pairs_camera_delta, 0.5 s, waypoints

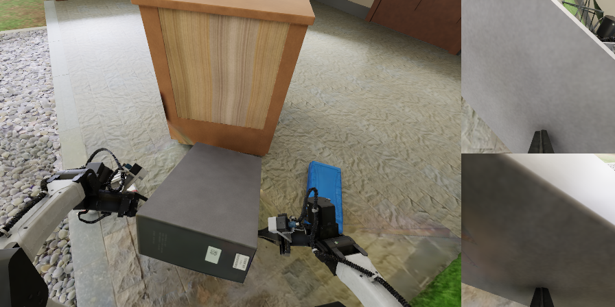R 74 230 576, -98 6 21, 7 -82 56, 0. L -225 157 599, 91 22 36, 39 -13 -91, 0. Camera 789, 6 -64 -77

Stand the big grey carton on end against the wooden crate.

R: position x=+6 y=-58 z=-48 rotation rx=-1.7 ry=-5.6 rz=+3.0 | L: position x=+26 y=-30 z=-47 rotation rx=-9.6 ry=+2.4 rz=-6.1
